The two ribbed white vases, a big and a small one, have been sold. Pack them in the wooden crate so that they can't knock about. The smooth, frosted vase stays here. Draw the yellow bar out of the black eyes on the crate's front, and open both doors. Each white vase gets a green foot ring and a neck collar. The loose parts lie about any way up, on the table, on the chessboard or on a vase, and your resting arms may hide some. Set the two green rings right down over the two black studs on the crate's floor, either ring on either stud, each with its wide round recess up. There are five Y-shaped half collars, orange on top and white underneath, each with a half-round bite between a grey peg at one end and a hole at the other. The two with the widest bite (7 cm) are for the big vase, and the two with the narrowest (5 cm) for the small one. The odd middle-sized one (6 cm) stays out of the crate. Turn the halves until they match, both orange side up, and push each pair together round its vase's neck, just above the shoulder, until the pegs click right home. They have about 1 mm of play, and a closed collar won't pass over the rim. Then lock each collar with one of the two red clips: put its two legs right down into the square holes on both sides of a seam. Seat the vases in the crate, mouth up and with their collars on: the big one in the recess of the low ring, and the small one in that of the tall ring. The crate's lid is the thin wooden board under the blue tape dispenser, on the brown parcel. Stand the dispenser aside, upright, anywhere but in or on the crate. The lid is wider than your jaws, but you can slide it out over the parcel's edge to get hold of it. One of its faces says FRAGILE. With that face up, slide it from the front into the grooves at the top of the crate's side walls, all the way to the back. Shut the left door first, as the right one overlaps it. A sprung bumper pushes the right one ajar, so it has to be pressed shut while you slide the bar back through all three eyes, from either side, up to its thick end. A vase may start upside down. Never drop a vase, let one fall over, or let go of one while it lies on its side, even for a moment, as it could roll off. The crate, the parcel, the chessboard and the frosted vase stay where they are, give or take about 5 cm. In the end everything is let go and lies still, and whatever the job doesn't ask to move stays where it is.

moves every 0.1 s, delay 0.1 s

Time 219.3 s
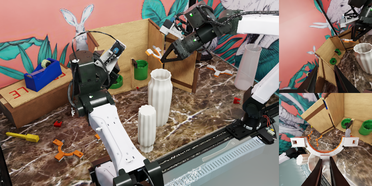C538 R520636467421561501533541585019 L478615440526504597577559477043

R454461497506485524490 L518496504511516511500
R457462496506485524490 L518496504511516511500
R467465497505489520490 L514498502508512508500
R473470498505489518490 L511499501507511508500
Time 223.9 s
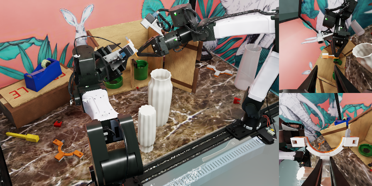C538 R499629467408533479494541591019 L488618455553496585558575467043

L509476514507498501500
L506479512506498501500
L504482510505497501500
L503483508505497501500
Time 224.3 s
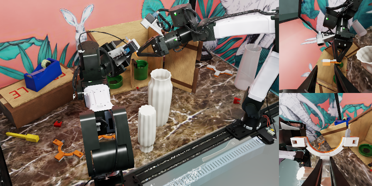C538 R499629467408533479494541591019 L491616459553495585558575468043

L503483507505498501500
L503483507504498501500
L504483506504499500500
L504486504504499500500
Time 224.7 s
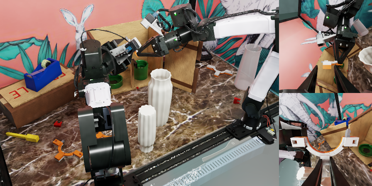C538 R499629467408533479494541591019 L492616461553495585558575469043

L502491502503500500500
L501494500502500500500
L500497499501500501500
L501500498500501501500
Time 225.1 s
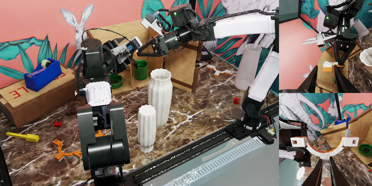C538 R499629467408533479494541591019 L492616462553495585557576469043

L502500498
hold
hold
hold
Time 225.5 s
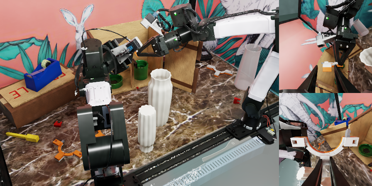C538 R499629467408533479494541591019 L492616461553495585557576469043

L501500499499500500465
L501500499499500499465
L501499499499500499482
L501499499499501500492
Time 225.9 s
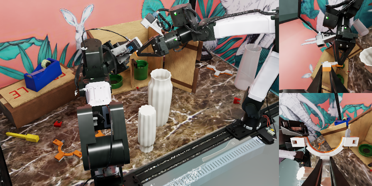C538 R499629467408533479494541591019 L492616462553495585557576469018

L501499499500501500492
L501499499500500499492
R500500499500500500514
R501501498499499499513
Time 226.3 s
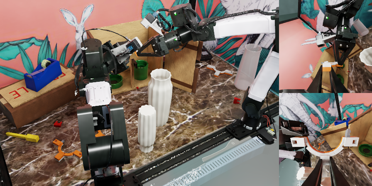C538 R499629467408533479494541591020 L492616462553495585557576469018

R512498497499498498510
R523496497498498497500 L501498499
R532493498498498497500 L501498499
R534493500498498498500 L501498499
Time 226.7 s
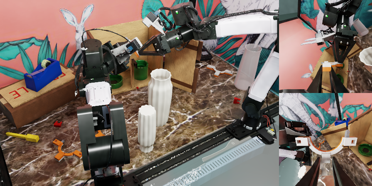C538 R502626467408532479494541591031 L492616462553495585557576469018

R531499500498498497500 L501498499
R522509498497498495500 L500497499
R518514497497498494500 L500497499
R516515497497498494500 L500497499
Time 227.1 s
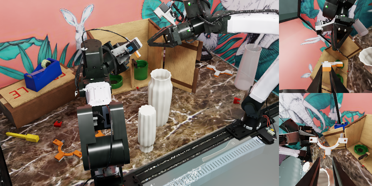C538 R509620469406529480493539592031 L492616462553496585557576468018

R515514499497499495500 L501497499
R515513499497499495500 L501497499
R513514498497499495500 L501497499
R507517498496499495500 L500497499
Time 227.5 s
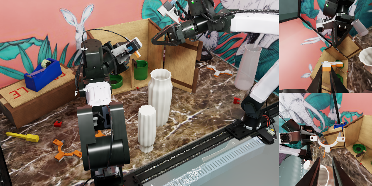C538 R512619470406529481494539592031 L492616461553495585557576468018

R502519498497498495500 L500498499
R499520499497498496500 L500498500
R499520499497498496500
R499520499496499495500
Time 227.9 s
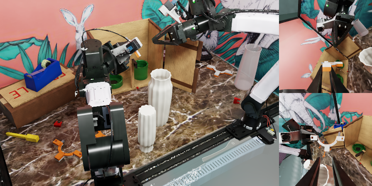C538 R513618470406529481493538592031 L492616461553495585557576468018

R500520499496499495500
R500519499497499495500
R500519499497499495500
R500519499497499496500
R500519499496499496500
R501519499496499496500
R501518499496499495500
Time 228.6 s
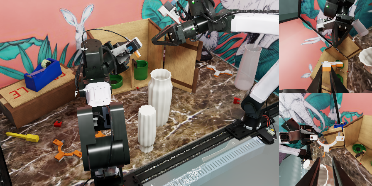C538 R513619470406529481493538592031 L492616461553495585557576468018

R501518499496499495500
R501518499496499495500
R501518499496499495500
R501517499496499495500
R501518499496499495500
R501517498497499495500
R501516498497499496500
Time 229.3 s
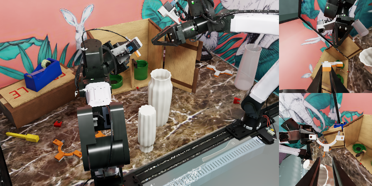C538 R513620471406529480493539592031 L492616461553495585557576469018

R501515498497499496500
R501515498497499496500
R501514498497499496500
R501514498497500496500
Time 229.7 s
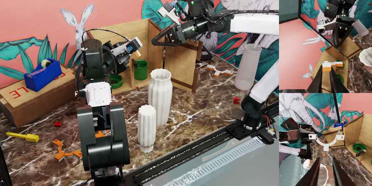C538 R513620471407530480493539592031 L492616461553495585557576469018

R501514498497500496500
R501514499497500496500
R501514499497500496500
R501514499497500496500
R501514499497500496500
R501514498497500496500
R501512499497500497500
R500508499498500497500
R500505499
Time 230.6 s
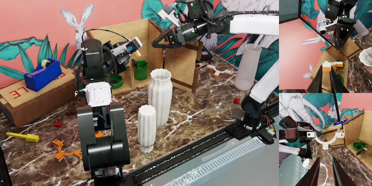C538 R513622470407531480494540591031 L492616461553495585557576469018

R500504499
R500504499
R500503499
R500503500
R500503500
R500503500
R500503499
R500503499
R500502499
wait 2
R501502501503501498512
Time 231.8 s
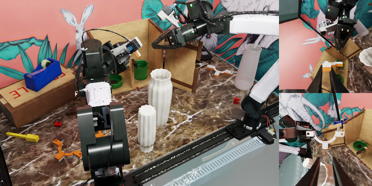C538 R513623470408532480494541591031 L492616461553495585557576469018

R502502503508502496512
R502501504512503495507
R502498505515504494500
R501495502521503494500
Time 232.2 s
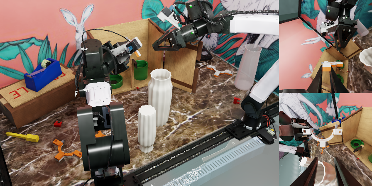C538 R514625471409537483498536593043 L492616461553495585557576469018

R500496501525502492500
R500498501524502492500 L499502500496500498490
R500499503521502493500 L498504501492499496490
R501502504518502493500 L497506501489498494490
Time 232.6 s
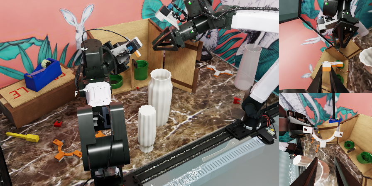C538 R513623470411545492500517599043 L492616461553495585558575468018

R500501503517502494500 L497508502487497493490
R500497501521502493500 L495507502487495492490
R499494499525502493500 L493505503487494492490
R499492499528502493500 L492503503486493492490
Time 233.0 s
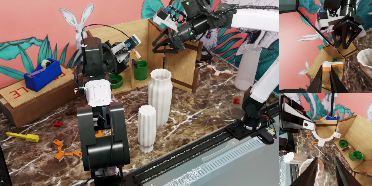C538 R513625470415552501501501600043 L491618462551501586563568462018

R500493500529502492500 L493502502486492491490
R500493501530503491500 L492505503483491490490
R500492502530503491500 L491510504480490489490
R500492501531504491500 L490509505478489488490
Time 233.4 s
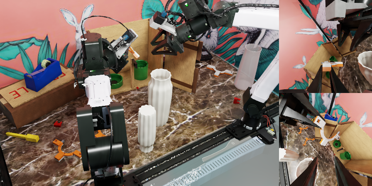C538 R512624467419557513498475597043 L489617464546508589571557459018

R501492502531504492500 L489510505476488487490
R500491501531504492500 L490512505475487486490
R500489502531505492500 L490513503474487485490
R500487502531505493500 L491513501473486485490
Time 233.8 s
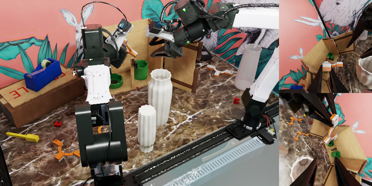C538 R511623464424558529494449586043 L486617466538520591581540458018

R500486502531505493500 L491513500473486485490
R500486502530505493500 L493513499473486486490
R500485501530505493500 L493514497473487486490
R498482500530505495500 L495514496473487486490
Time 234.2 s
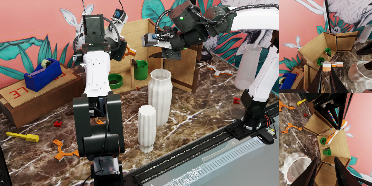C538 R509622461428554544489428569043 L484616467530535589590519462018

R496480499530505497500 L495514494473487485490
R497483501526504498500 L497514493476489487490
R498486503522504498500 L498513492479490489490
R500489503519504498500 L499513491482492491490
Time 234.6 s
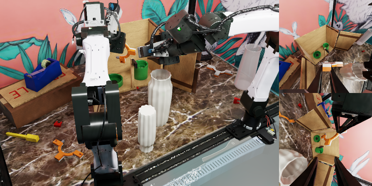C538 R508621458432545557483414548043 L483617468526550583596499470018

R500495502518504497500 L500511491483493492490
R499496498521503495500 L500509492481491491490
R499496497525503494500 L501507492479490489490
R499494497527504494500 L501506493477489489490
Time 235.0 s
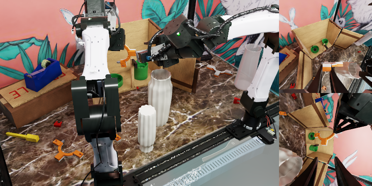C538 R507620458434538565479408533043 L482618468525559577597487479018

R501492498527504494500 L501507492477489488490
R501493500521504496500 L500507493482491492490
R502494501515503497500 L500507493487494495490
R501496502510503498500 L501505495491497497490
